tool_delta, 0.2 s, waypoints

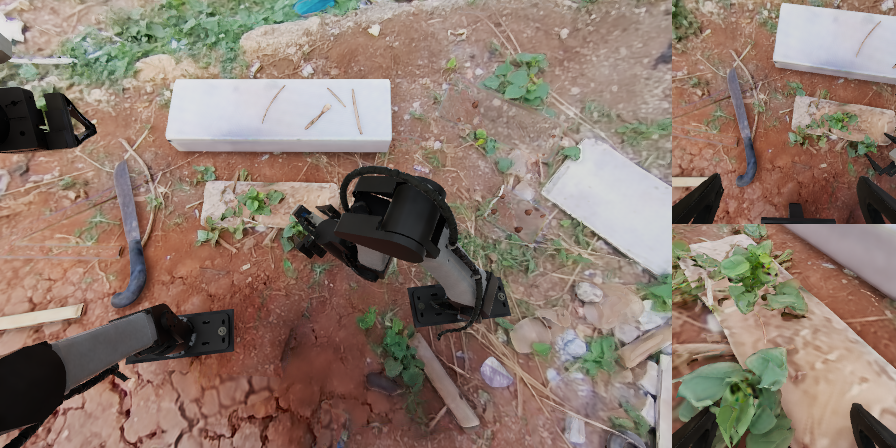R -53 743 242, -59 57 57, 62 -13 78, 93. L -377 358 245, -5 88 48, 99 -1 13, 93. Camera 796, 3 95 31, 100 -3 0

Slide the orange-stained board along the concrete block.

R502491508504500486500
